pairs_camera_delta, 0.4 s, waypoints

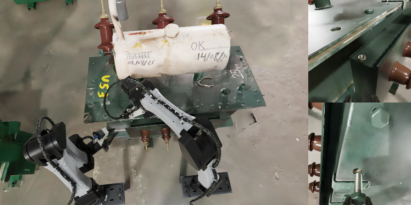R -12 31 802, 16 22 96, -35 -90 26, 15. L -195 143 863, 72 -53 45, 67 70 -24, 22. Camera 803, -1 -38 -92

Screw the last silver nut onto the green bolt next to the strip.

R: position x=-1 y=+1 z=+2 rotation rx=-0.2 ry=+0.0 rz=-0.2 grip=-15 | L: position x=+0 y=+0 z=+0 rotation rx=-0.1 ry=+0.0 rz=+0.0 grip=+1
